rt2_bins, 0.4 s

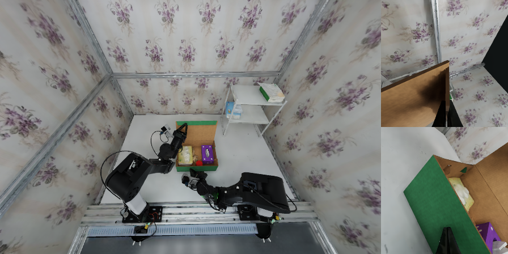R 207 44 63, 83 49 -28, 52 -50 69, 0. L 393 78 266, 84 -42 35, -39 -1 92, 3. Camera -56 59 788, 64 -1 -77, -2 -100 1

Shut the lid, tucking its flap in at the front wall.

0 127 128 128 129 128 128 255 121 128 128 128 128 128 255
